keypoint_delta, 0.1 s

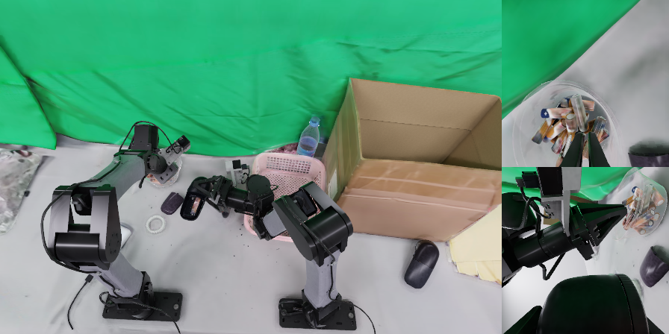R -123 740 406, -95 5 29, 9 99 11, 77. L -244 797 522, 12 85 51, 69 30 -66, 7. Camera 877, 2 84 55, 100 -2 0

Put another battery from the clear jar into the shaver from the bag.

R500500500504541504497460495 L498510510499494510505496503
